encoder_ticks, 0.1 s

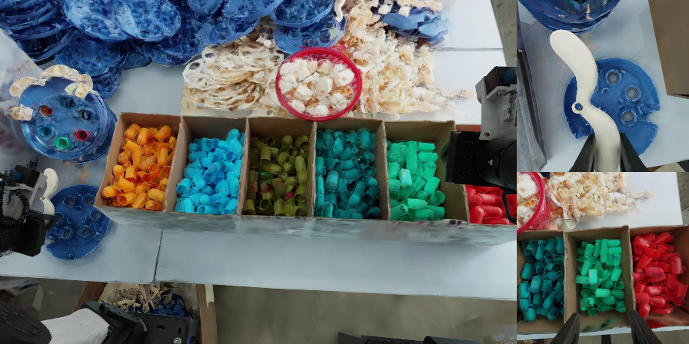R joints 1 73 73 -61 0 0, 303 -258 276, 48 0 -88, 0 -100 0, 46. L joints 61 82 43 -38 26 70, 192 454 110, 48 -4 -88, -18 -98 -6, 21. Camera 60 1 777, 36 7 -93, 9 -99 -4
2055,2877,2878,1348,2053,2051,46,2746,2986,2539,1617,2347,2841,21

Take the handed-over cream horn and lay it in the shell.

2032,2904,2903,1312,2041,2030,46,2747,3020,2532,1599,2322,2847,18
